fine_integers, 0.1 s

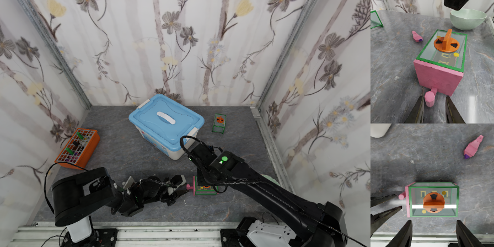R 194 -159 145, 27 0 -96, 1 -100 0, 56. L 187 -64 50, 30 -88 -38, -94 -33 1, 29. Camera -57 -60 803, 63 -1 -77, 0 -100 1
19420,-15880,14459,-31118,-131,-4218,5576,18744,-6396,4968,17760,-12524,11902,2892

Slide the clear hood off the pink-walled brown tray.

19430,-15869,14462,-31123,-132,-4212,5550,19429,-6875,4529,17780,-12381,12252,2785
